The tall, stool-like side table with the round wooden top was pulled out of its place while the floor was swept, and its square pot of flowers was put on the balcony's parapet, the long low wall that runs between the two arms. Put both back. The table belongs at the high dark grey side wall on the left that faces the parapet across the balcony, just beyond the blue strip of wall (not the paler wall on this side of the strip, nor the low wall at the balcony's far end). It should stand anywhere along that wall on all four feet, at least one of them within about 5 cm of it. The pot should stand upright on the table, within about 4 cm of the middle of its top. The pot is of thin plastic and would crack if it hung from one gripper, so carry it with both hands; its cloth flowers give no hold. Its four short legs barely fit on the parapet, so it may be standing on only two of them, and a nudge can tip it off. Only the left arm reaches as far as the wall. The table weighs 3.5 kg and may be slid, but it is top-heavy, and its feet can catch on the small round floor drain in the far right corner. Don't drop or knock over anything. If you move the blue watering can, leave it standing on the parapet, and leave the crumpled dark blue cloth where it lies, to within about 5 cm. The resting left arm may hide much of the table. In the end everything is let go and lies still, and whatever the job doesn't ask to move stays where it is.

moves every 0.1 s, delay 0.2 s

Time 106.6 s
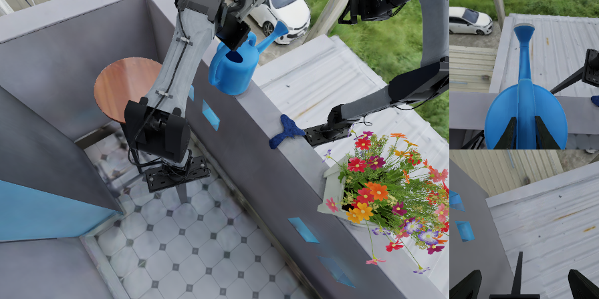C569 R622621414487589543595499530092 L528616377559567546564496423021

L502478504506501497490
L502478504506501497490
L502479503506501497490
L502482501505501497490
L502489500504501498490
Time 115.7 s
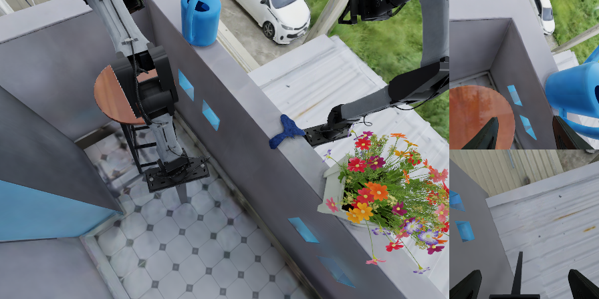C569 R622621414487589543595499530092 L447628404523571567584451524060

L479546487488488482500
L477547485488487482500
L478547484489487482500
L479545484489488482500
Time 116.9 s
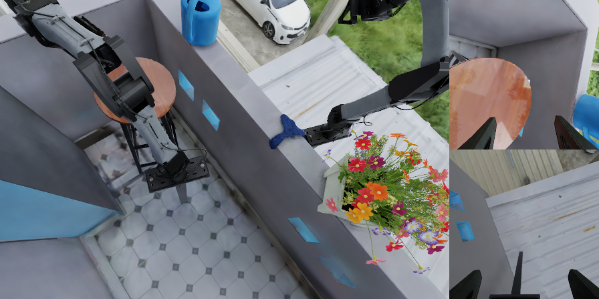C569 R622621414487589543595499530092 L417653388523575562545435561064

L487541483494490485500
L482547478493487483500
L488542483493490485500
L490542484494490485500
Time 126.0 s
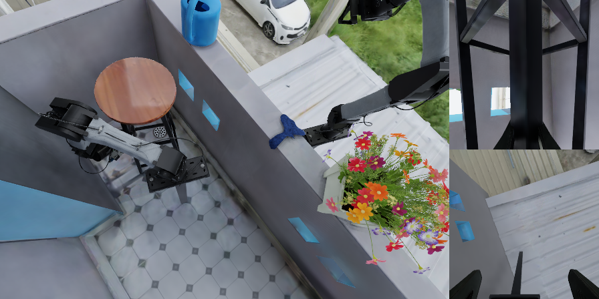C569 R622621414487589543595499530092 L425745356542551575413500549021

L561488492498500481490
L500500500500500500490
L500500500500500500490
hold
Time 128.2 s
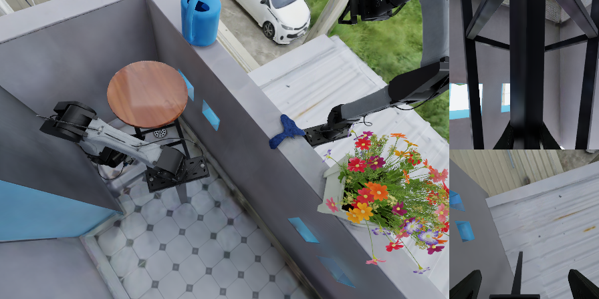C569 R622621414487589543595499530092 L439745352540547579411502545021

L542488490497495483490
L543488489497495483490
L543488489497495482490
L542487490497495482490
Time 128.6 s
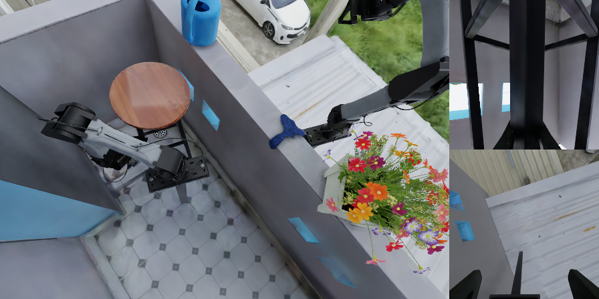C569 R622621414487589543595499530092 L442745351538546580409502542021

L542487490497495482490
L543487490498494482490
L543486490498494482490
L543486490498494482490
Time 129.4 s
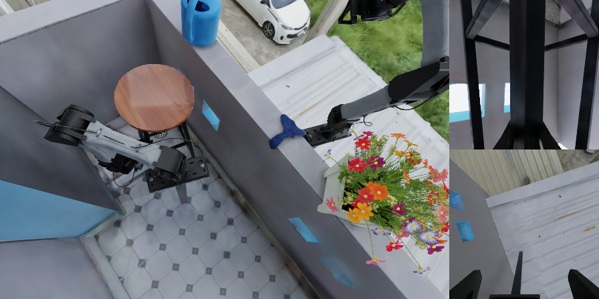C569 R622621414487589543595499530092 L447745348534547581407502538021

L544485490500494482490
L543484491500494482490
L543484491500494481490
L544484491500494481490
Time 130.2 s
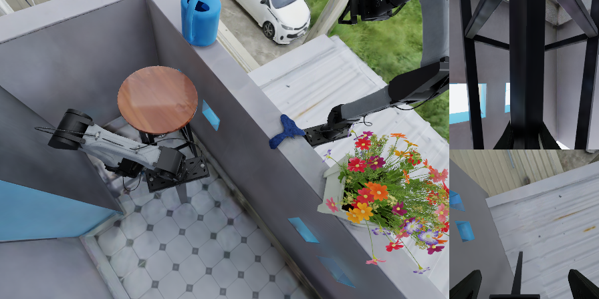C569 R622621414487589543595499530092 L452745345529546584405502532021

L547483491501494482490
L547482491500495481490
L546482492500495481490
L546482492500495482490
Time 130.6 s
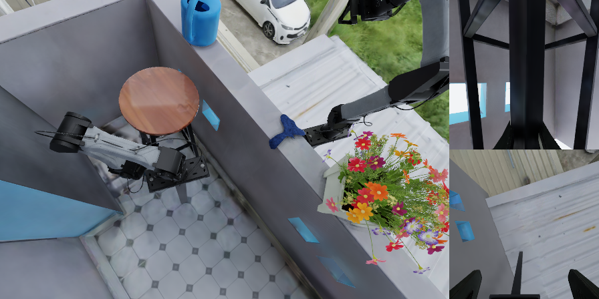C569 R622621414487589543595499530092 L454745344526546585404502528021

L545482493500496481490
L541482494501497481490
L531485495500497485490
L524488496500497488490
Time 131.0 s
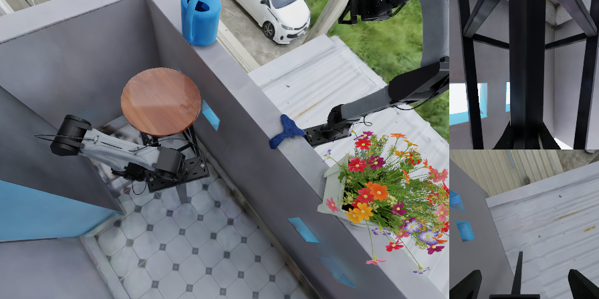C569 R622621414487589543595499530092 L456745343524546586404502527021

L521490496499496490490
L517492496499496491490
L514493496499496492490
L511494496499496493490
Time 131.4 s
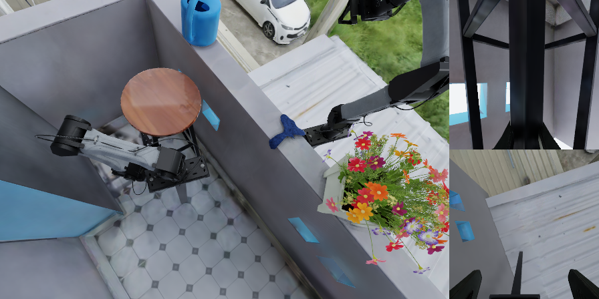C569 R622621414487589543595499530092 L456745343524546586403502526021

L508495496498496494490
L506496496498496495490
L503497496498496496490
L501498496498496497490
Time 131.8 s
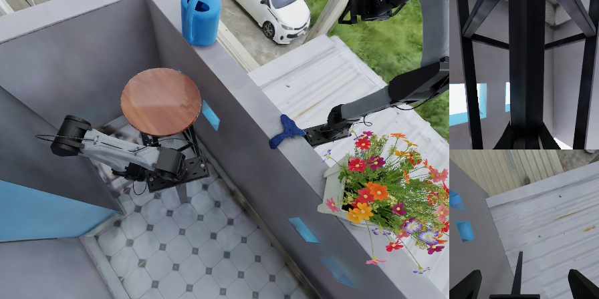C569 R622621414487589543595499530092 L456745343523546586403502526021

L501498496498496497490
L502498496498497497490
L502498496498497497490
L501498496498497497490
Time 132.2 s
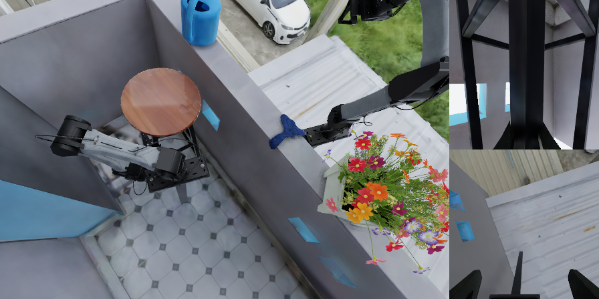C569 R622621414487589543595499530092 L456745343523546586403501525021

L501498496498497497490
L501498496498497497490
L502498496498497497490
L502498496498497497490
L502498497498497497490
L502498497498497497490
L502498497498497497490
L502498497498498497490
L502498497499498497490
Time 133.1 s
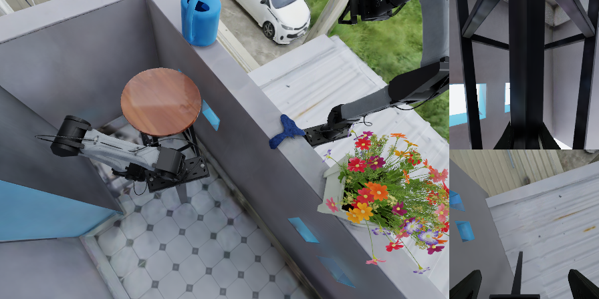C569 R622621414487589543595499530092 L456745343523546586403501525021

L501498498499498497490
L501498498499498497490
L501498498499498497490
L502498498499498497490
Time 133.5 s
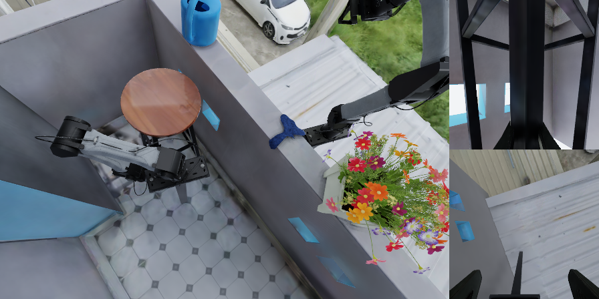C569 R622621414487589543595499530092 L456745342522546586403501524021

L502498498499498497490
L502498498499498497490
L502498498499498497490
L502498499499498497490
L502498498499498497540
L502498498499498497540
L500499500500499499530
L492502503501503506500
L491503503501504508500
L490503503501503508500
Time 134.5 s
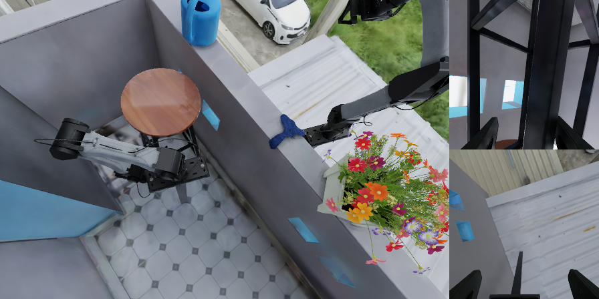C569 R622621414487589543595499530092 L458744341522546586403511519061

L492502502501503507500
R490496489501496501500 L494498497501503506500
R480493479502492502500 L493494492502504506500
R478491475502491502500 L492493491502503506500
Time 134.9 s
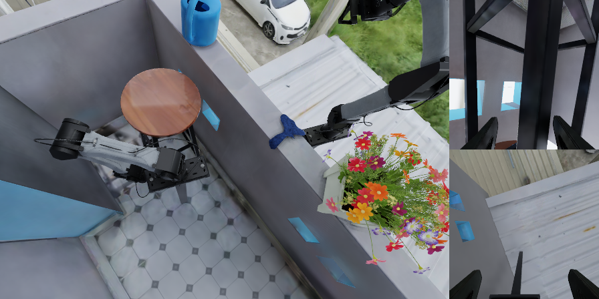C569 R622621414487589543595499531092 L457745341523547585403509521061

R476490470502489503494 L485483488500506514500
R474492468501488504494 L484473486497510518500
R476494472500490504500 L485473486497510519500
R477494469500489505500 L485473487497512520500
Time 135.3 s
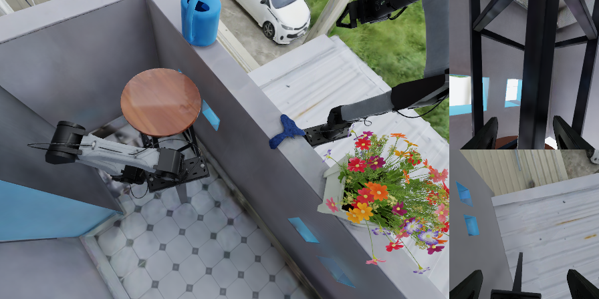C569 R614617406480587544590499543087 L455739338525548584404505526061

R476494467500488505500 L487471488496513518500
R479495470500490505500 L488475490497511517500
R481495470500490505493 L481475492497511519500
R482496469500489505493 L483472492497511516500
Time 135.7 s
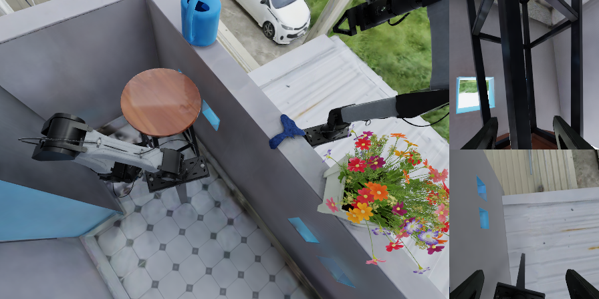C569 R606614395470585544583501556085 L448728335525556579409486538061

R483497471499489505500 L483473493498510515500
R484497470499489505500 L481472494498511517500
R484497469499489505500 L479470494498511518500
R486497471499489505500 L476470495498511518500
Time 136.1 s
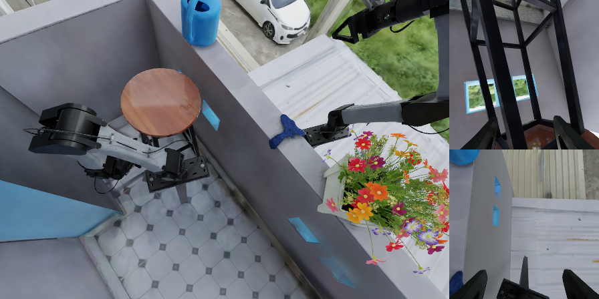C569 R601612388462583542576502565081 L445719334526559576414477547061

R488497471498489505493 L476468496498511519500
R488497470498488504493 L480466496497512518500
R489497472498489504500 L483468496497511517500
R490496472499489505500 L486466499498513518496
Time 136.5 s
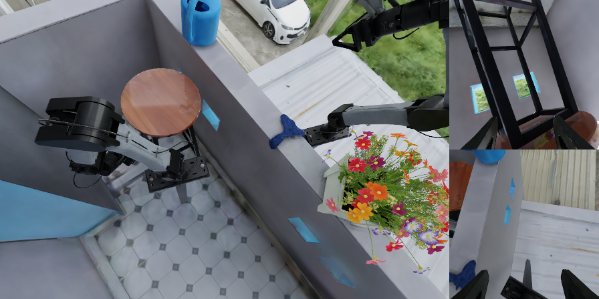C569 R597609379453580537566504575074 L439707333523565573424466555061

R491495471499488505500 L492463502498514518500
R493496474498489504500 L494467503498513516500
R494496474498489504493 L497467507498515517500
R494494471498488505493 L504466510498516516500
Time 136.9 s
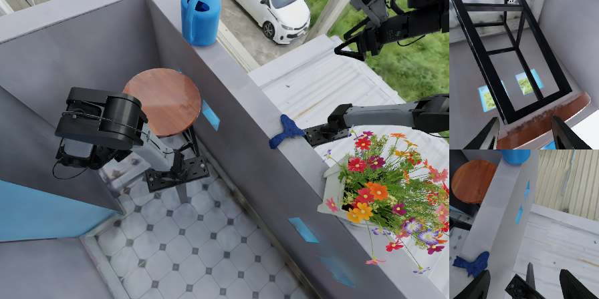C569 R594607370444577531555506583074 L436695333521569569438455564057

R496494474498489505500 L505471510499514514500
R498492475498489505500 L508472512500515514500
R497492474498488505500 L515474515500516513500
R497491475499489505500 L515476515501515512500
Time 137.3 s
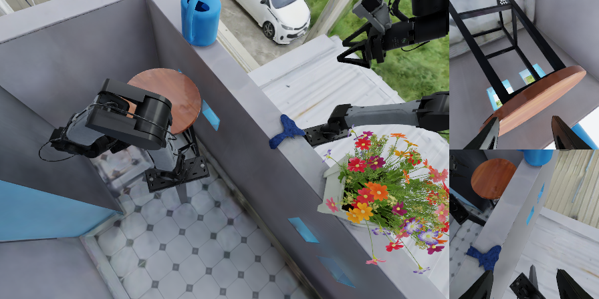C569 R592606362437575522542508591068 L440684337523573565457448574057

R500488475499489506493 L518477516502515512500
R501487476499489506493 L524479516501516510500
R502487480500491506500 L523482515501515509500
R503487479500490506500 L526483514502515509500
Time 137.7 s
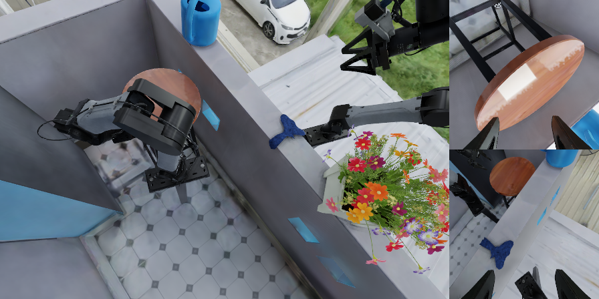C569 R591604355433573512529511595062 L447677342524574562475443578057

R504485479499489506500 L530484513502516508500
R504486483500491506500 L528486511502514507500
R505486481500490506494 L530487510502515507500
R506486478499488506494 L534487509501516507500
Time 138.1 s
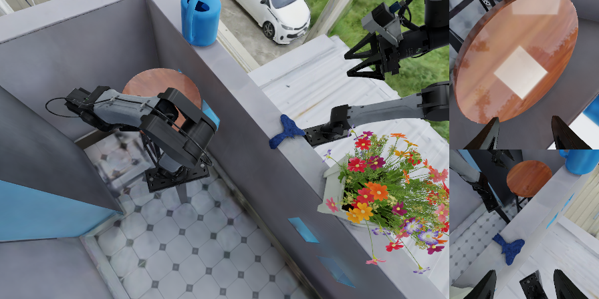C569 R591602347428570501513512598060 L457670348528575560497438578057

R506486484499491506500 L529490507501513505500
R507485485499491506500 L529488506502513506495
R508484481499488506500 L532486505502514506495
R507486483499489505500 L527487504502512506500
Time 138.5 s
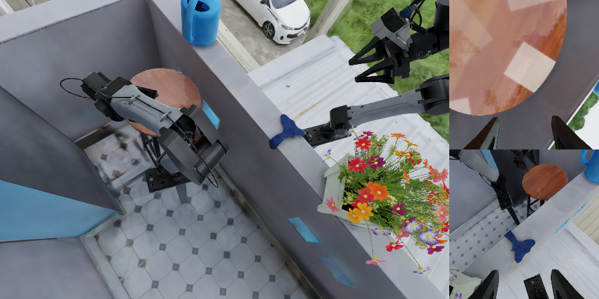C569 R592599342426567493502513599056 L466666351532575558514436575055

R508487484499490505494 L524485503502511506500
R508488485498490505494 L523485503502510506500
R508488487498491505500 L522482504503510507500
R506489492499494504500 L512485504503506505500
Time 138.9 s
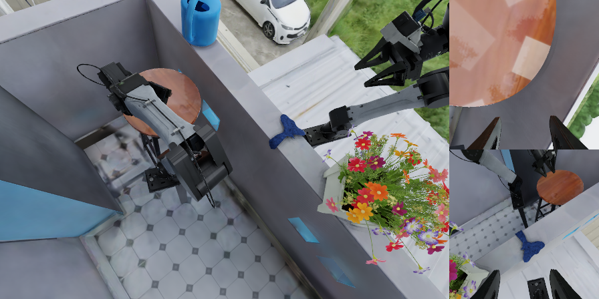C569 R593596335426564481486514598051 L477662351537575554531435569053

R507489490499493504500 L509487502502504504500
R507490489499492504500 L509489501501504504500
R506491492499494503500 L510487502502505504500
R505492495499496503500 L507487503502504504500
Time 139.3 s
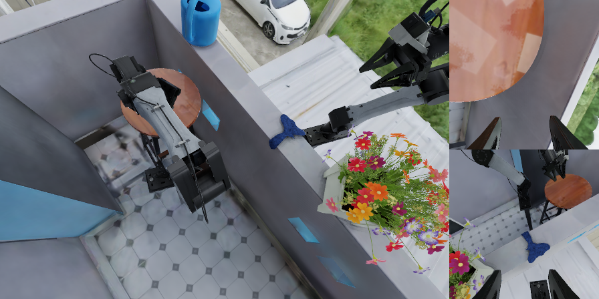C569 R595595332426562474478514597051 L482659352538575554540434564053

R504492495499497503500 L506489502502503503500
R504493495499496503500 L506490502502503503500
R504492496499497503500 L506489501502503503500
R503492497499498503500 L505489502501502503500
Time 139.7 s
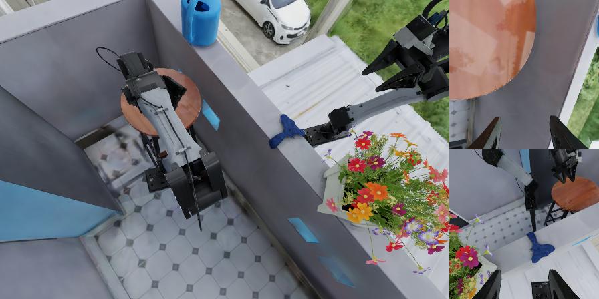C569 R595594330427562470473514595051 L485656352539575553546434559053

R503492497499498503500 L504490502501501503500
R502493499 L501492502
R501493501 L499494502
R501493502499501503500 L498494502
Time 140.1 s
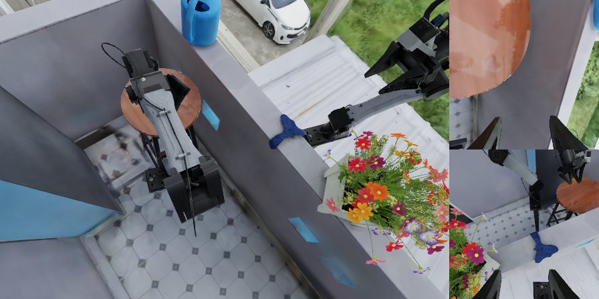C569 R596593329428561467470515594051 L487655352539576553549435558053

R500494502500502503500 L499494502
R500494502 L499494502
R500494502 L499496502
R500496503 L499498501
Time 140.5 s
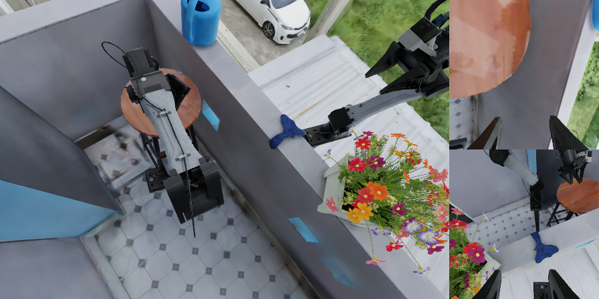C569 R596593328428561467469514594051 L487654352538576553549435558053

R500498502
R500499502
hold
hold
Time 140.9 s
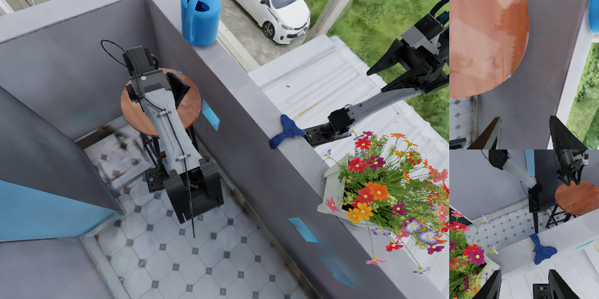C569 R596592329426559469471514595051 L487653352537576554549435558053

hold
R504497491499493501500 L513492498503507503500
R506493484499487502500 L525484496506513506500
R506493485499488502500 L522484497506512506500
R507493480499484502500 L522482495507512507500
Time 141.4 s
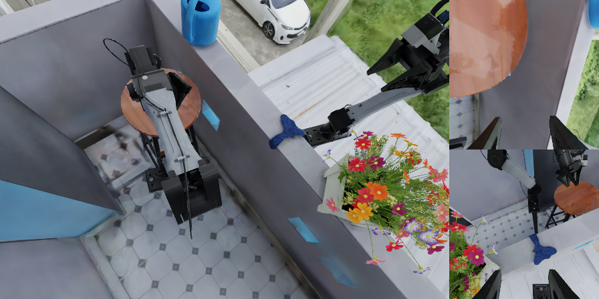C569 R597591328426558466468514594051 L492650351540575552557435550053

R507494476499481502500 L526483493507514508500
R506495479500484501500 L520486494506511506500
R507495477500483501500 L520484493507511507500
R507495475500482501500 L523484491507513508500
